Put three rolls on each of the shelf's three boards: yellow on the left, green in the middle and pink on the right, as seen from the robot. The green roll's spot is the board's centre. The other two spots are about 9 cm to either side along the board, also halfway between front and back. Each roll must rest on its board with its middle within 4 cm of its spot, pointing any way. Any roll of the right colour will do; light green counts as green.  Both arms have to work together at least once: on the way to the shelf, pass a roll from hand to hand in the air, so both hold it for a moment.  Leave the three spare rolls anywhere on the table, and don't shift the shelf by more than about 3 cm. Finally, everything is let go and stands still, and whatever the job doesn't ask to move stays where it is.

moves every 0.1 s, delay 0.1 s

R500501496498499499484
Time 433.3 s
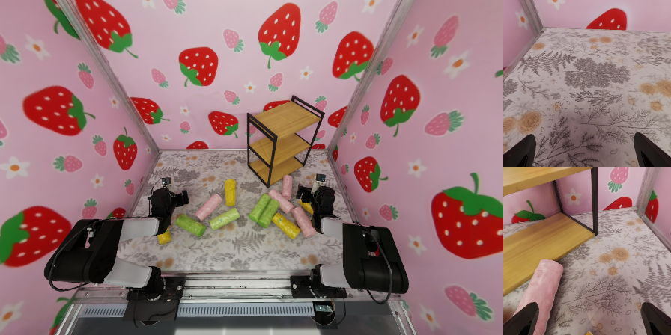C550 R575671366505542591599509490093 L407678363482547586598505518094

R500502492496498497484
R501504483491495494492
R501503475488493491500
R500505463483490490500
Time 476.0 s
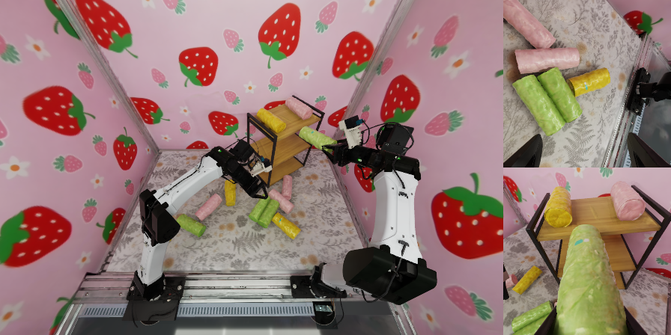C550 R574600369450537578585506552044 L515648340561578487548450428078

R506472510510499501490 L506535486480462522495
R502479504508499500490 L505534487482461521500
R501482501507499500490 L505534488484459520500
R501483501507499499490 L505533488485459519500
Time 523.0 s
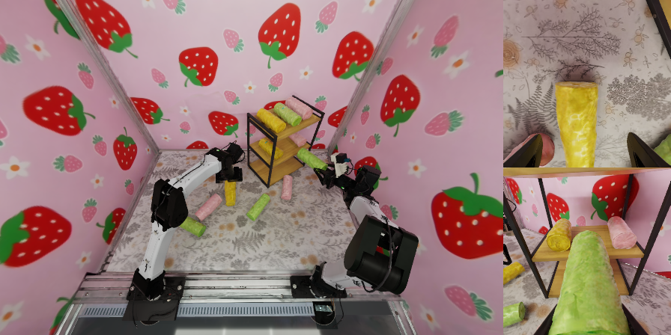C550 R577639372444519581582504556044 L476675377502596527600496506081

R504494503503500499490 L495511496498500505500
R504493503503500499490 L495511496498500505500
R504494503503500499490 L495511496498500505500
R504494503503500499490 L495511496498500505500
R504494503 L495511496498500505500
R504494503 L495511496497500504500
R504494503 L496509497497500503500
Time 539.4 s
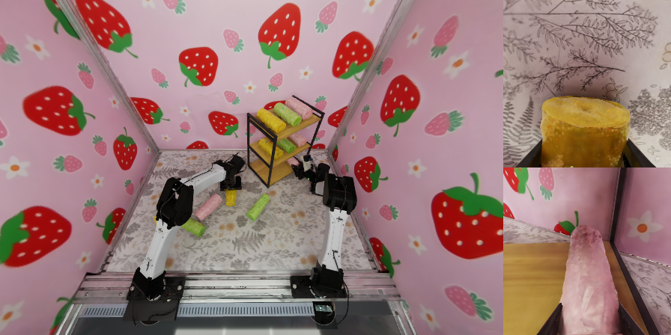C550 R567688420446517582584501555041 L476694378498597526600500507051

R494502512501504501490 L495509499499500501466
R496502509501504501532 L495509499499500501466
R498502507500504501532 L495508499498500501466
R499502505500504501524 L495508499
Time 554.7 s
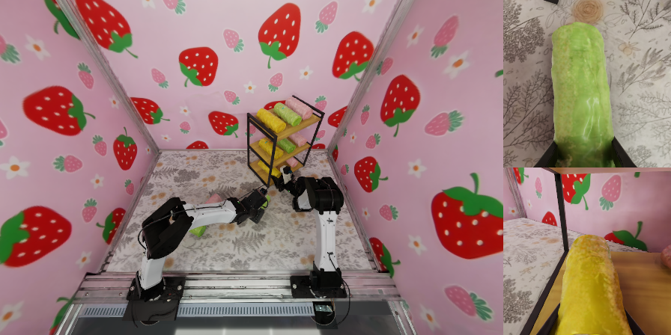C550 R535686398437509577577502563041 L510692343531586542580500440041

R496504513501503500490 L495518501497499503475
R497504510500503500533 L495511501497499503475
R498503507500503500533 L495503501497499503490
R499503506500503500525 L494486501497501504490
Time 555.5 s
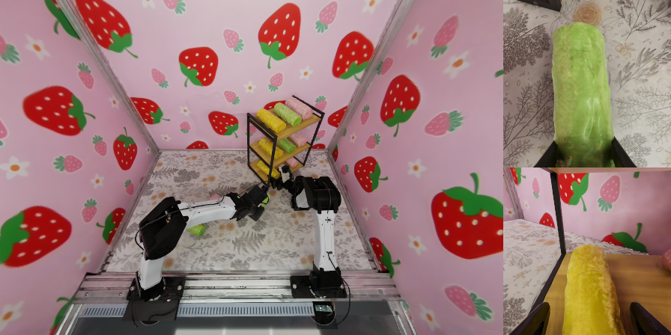C550 R534686400438508578578501563072 L509682345530587538575504434041

R499503505 L491459503500537510490
R504503498 L494467501500541510490
R509502491499501499500 L496470499501543510490
R519497478497501497500 L498470499502544507490
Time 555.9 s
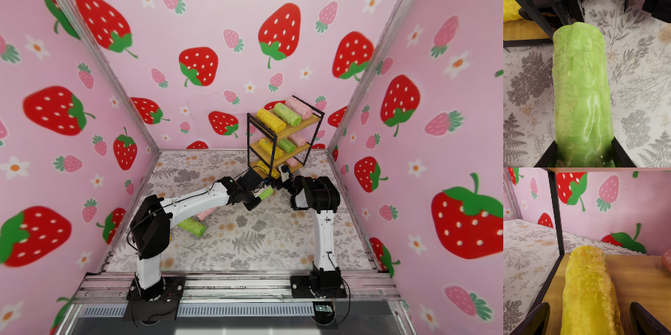C550 R533687400438509578579502562072 L507668349534589531548513413041

R526491468495500496500 L499471500503545506490
R533472458496498494516 L498475499503545505490
R532458452497495492516 L498478499504545504490
R518450443501488494508 L498483498504544503490
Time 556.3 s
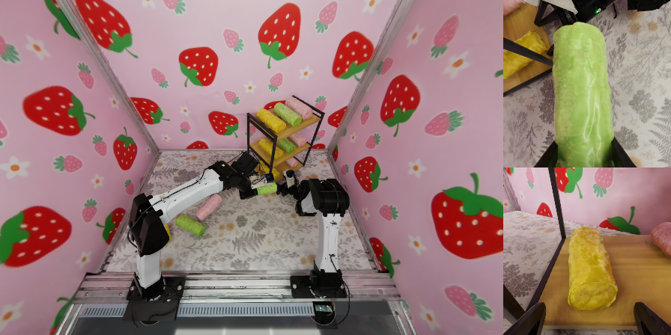C550 R543684388441518579580504559088 L507653352542587525509523403041

R505451436504481497500 L498485496505543502490
R496456431506477500500 L499489495504538501490
R492459428508476501500 L500491494503533500490
R491456427512475500500 L501496493501526500490
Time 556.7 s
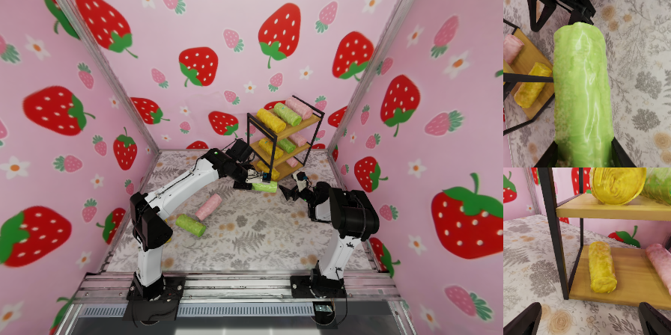C550 R546668370431514571571500570088 L506645353548586518474533409041

R490452427515475500500 L501500494499520499490
R491452428518476498500 L501506494497513499490
R491456428519477496500 L502509495495508499490
R489465437518479495500 L503510496494505499490
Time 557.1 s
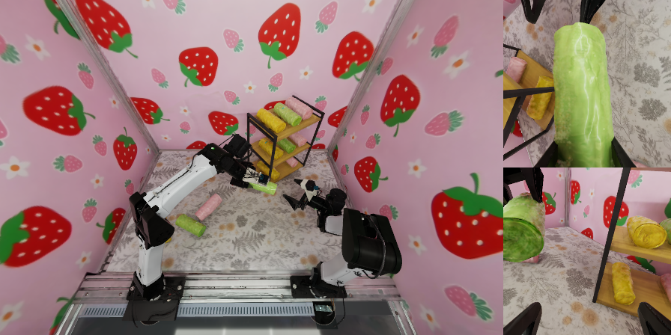C550 R545652350418503557556484581088 L506643353550585514461537415041

R488473446516481494500 L503509497494503499490
R481485464510486496500 L503509498494502499490
R476493478506490497500 L503508498494502499490
R476499490502494499500 L504508499494502499490
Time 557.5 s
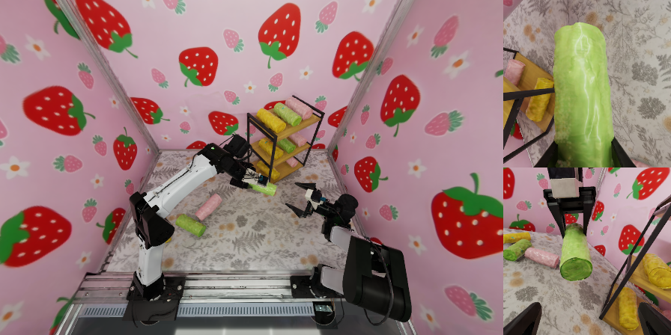C550 R541643339411499546543468584088 L506643352550586513460536416041

R478501497500497499500 L504508499494501498490
R489502500 L504509499494501498490
R496502501 L503509498494501498490
L503509498494501498490
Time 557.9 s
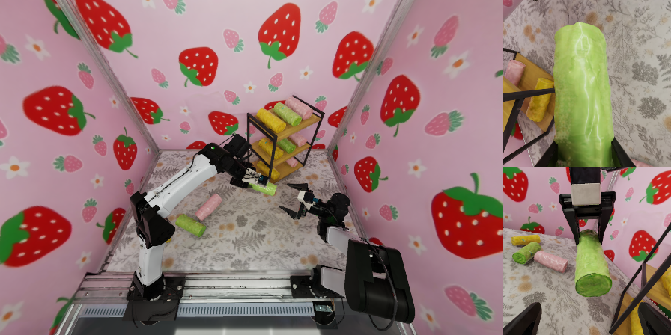C550 R535643339409500542540468586088 L506643352550586513459536416041

L503509498494501498490
L503509498494501499490
R500499498 L503509498494501499490
R500500498 L503509499494501499490
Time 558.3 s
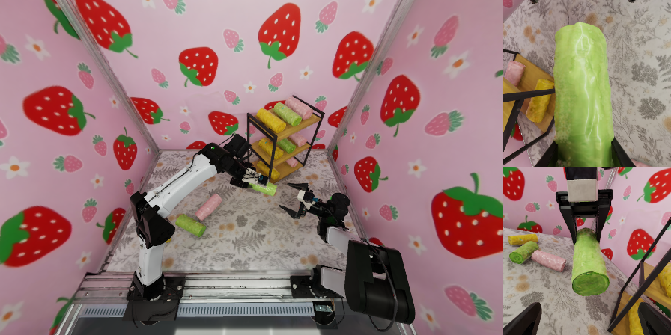C550 R535643339410500543541468586088 L506643352550586512459536416041

L502508499495501499490
L502506499496501499490
L502505499496500499490
L502505499496501499490
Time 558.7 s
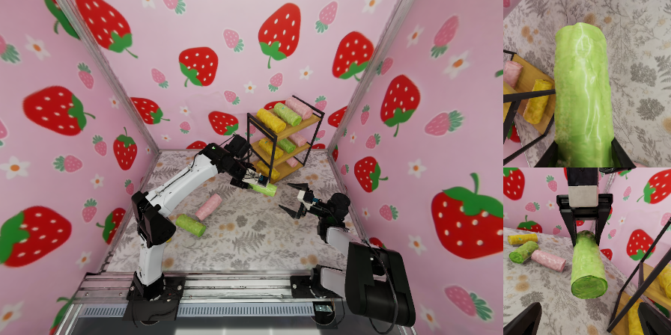C550 R535643339410500543541467585088 L506644352550586511459535416041

L502505499496501499490
L502505499496500499490
L502505499496500499490
L502505499496500499490
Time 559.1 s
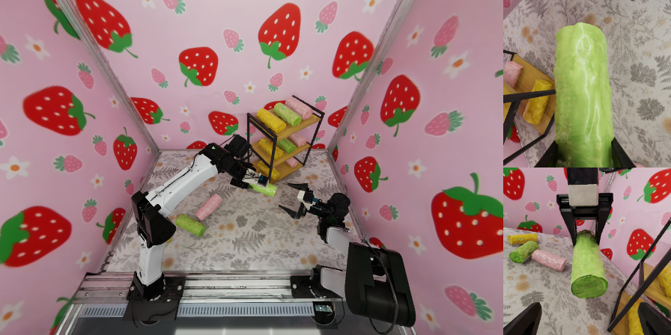C550 R535643339410500543540467585088 L506644352550586511459535416041

L502505499496501499490
L502505499496501499490
L502505499497500499490
L502504499
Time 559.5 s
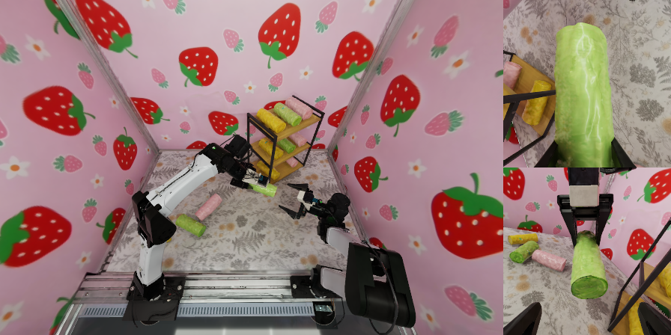C550 R535643339410500543540468586088 L507644352551586510459534415041

L501503499
L501503499
L501503499
L501503499
L501503499
L502503499
R495501504500499499500 L501503500
R490503509500498498500 L500502500499500500490
R480505516500498496500
R474505522500498495500 L500502500
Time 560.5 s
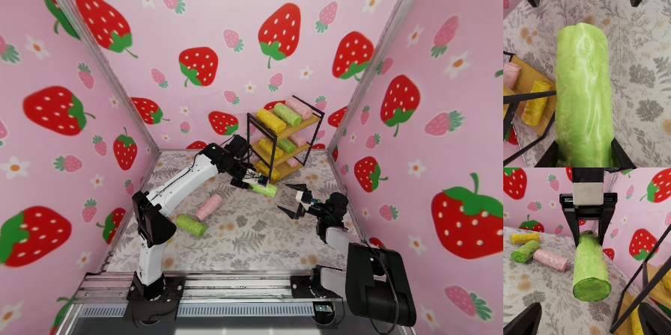C550 R532644339409502540538467587088 L507644352551585510459534415041

R474504522500500496500 L500502500
R479504519500501497500 L500502500
R485503516 L500502500
R488500514 L500502500
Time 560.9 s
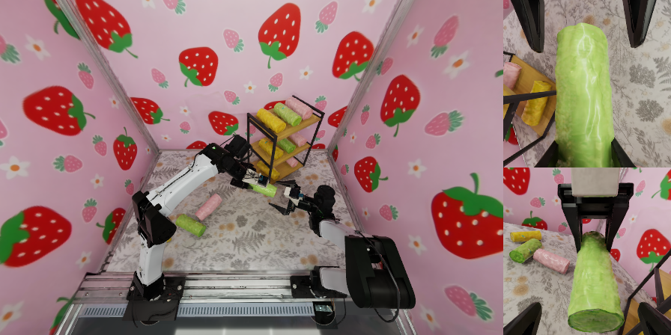C550 R524646343408505538534467588088 L507644352551585510459534415041

R492498512 L500502500
R494497510 L500502500
R497497509501502500460 L500502500
R497496507502501500460
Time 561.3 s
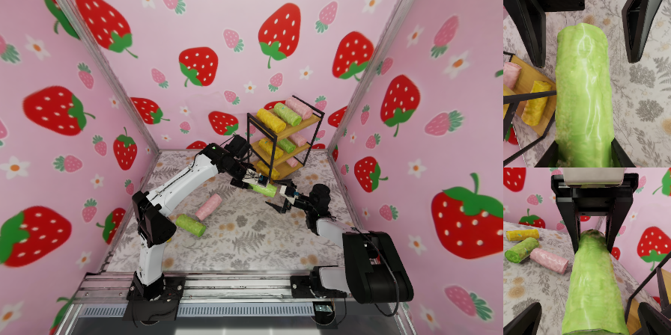C550 R522646345408506540535467587069 L507644352551585510459534415040

R497496507502500500460 L500502500
R497496505502500501467
R497496505502499501475
R498496504502499501480
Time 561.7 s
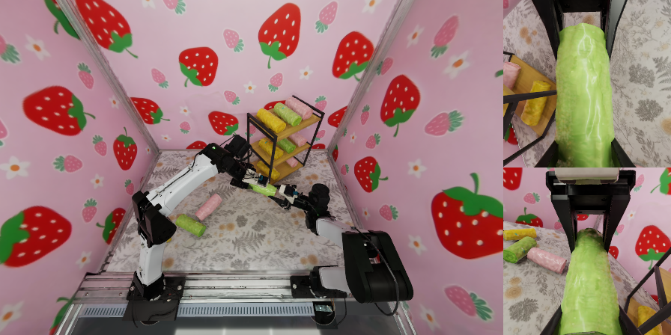C550 R522647346409506541537467587037 L506644352551586509459534415040

R498495503502499500480
R498495503502499500480
R498495503 L501501500500500500538
R498495503 L501500500500500500538
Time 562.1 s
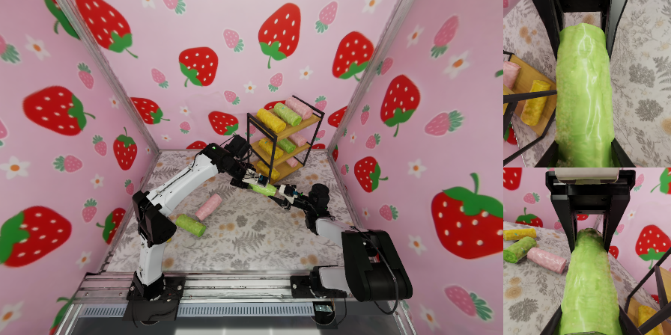C550 R522647346409507541537467587037 L506645352551586509459533415049

R498494503 L501500500500500500528
R498494503
R498494503
R498493503
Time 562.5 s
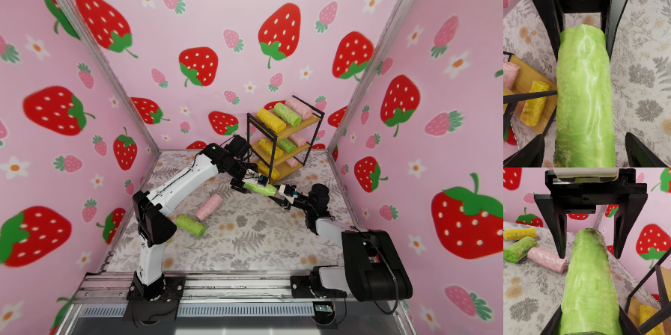C550 R522647346409507541537468587037 L507645352551586509459533415077

R498493503
R498493503 L497494499
R498493503503499501490 L494487499
R504497504502501501490 L485476498
R511501505501503501490 L477467497
R526509505498507502490 L466470502498497501500
R539518504495510503490 L460476505497495502500
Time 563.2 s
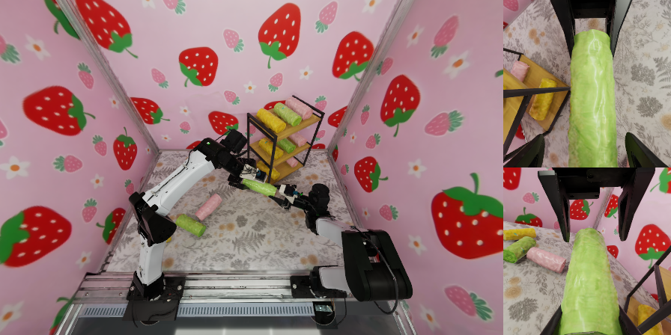C550 R524647347410507544539467586037 L503635354553584512462537415077

R553528502490514506490 L450490515496491504500
R560531501488516508490 L443497524496488504500
R563531506488518509490 L441500529497486503500
R562528512489518510490 L442499531499486501500
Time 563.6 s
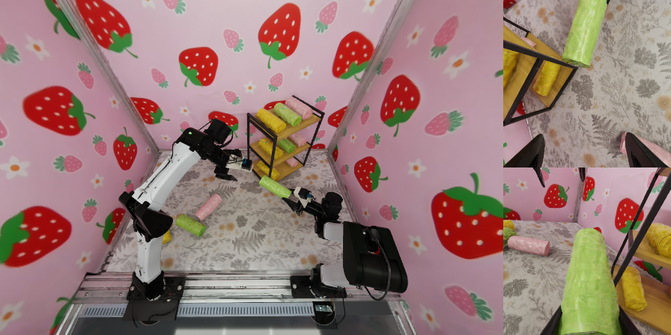C550 R545660349422510562560483578037 L486633363549586517474533409077

R558526522491516510490 L453498525500489501500
R556526530493515509490 L463498519500491501500
R553521540498513507490 L475497511501495501500
R550518544501512505490 L481498508501496501500
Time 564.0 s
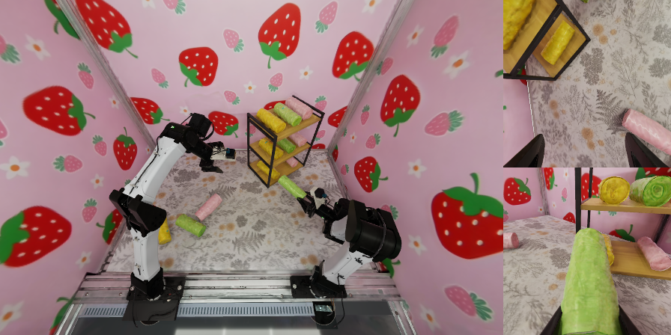C550 R564672357434512575575500566037 L472632372547585524486533407077

R542515540503510503490 L488500504
R534513534503508502490 L493500501
R525509525503506501490 L496500499
R519507519503504501490 L497500499
